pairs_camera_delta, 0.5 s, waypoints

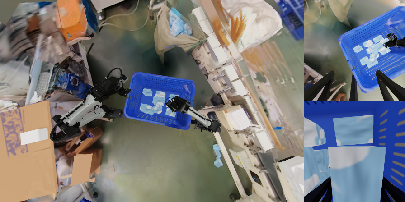R 267 49 1218, 14 -13 98, 97 24 -10, 85. L -213 -115 790, 38 -31 87, 79 60 -13, 93. Camera 1753, -7 -12 -99

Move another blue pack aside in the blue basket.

R: position x=-10 y=-10 z=-12 rotation rx=+1.4 ry=-1.7 rz=+0.5 grip=-37 | L: position x=+0 y=+0 z=+0 rotation rx=+0.1 ry=+0.4 rz=+0.4 grip=+1
